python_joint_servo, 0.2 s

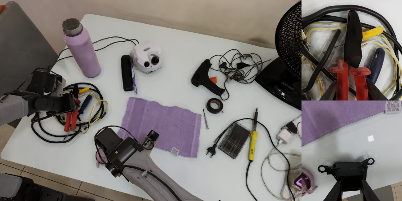R joints 61 107 82 -62 11 80, 191 -12 69, 16 -6 -98, -32 -95 0, 33. L joints 6 91 47 -22 9 -22, 342 322 29, 42 -11 -90, 37 -89 28, 46. Camera 83 -87 772, 45 13 -89, 28 -96 0
right.servo_j([1.072, 1.874, 1.423, -1.077, 0.186, 1.394])
right.gripper.move(0.033)
left.servo_j([0.096, 1.584, 0.826, -0.377, 0.165, -0.384])
left.gripper.move(0.046)

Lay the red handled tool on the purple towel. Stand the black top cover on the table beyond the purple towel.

right.servo_j([1.071, 1.862, 1.443, -1.101, 0.181, 1.393])
right.gripper.move(0.000)
left.servo_j([0.097, 1.566, 0.844, -0.410, 0.165, -0.383])
left.gripper.move(0.000)
